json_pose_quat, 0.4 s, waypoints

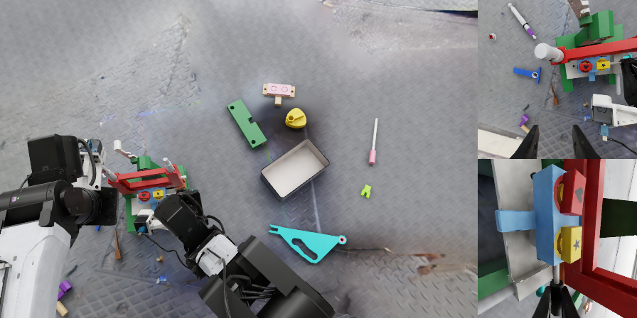R 400 12 98, 74 11 -66, 67 -10 73, 12. L 382 155 248, 26 7 -96, -28 -95 -14, 36. Camera 165 -64 875, 34 -10 -93, -29 -96 0
{"right": {"position": [0.400, 0.012, 0.098], "rotation": [0.234, 0.662, 0.627, 0.337], "gripper": 0.012}, "left": {"position": [0.382, 0.155, 0.248], "rotation": [0.054, -0.979, 0.150, -0.126], "gripper": 0.036}}

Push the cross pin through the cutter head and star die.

{"right": {"position": [0.404, 0.026, 0.100], "rotation": [0.228, 0.656, 0.631, 0.348], "gripper": 0.000}, "left": {"gripper": 0.037}}
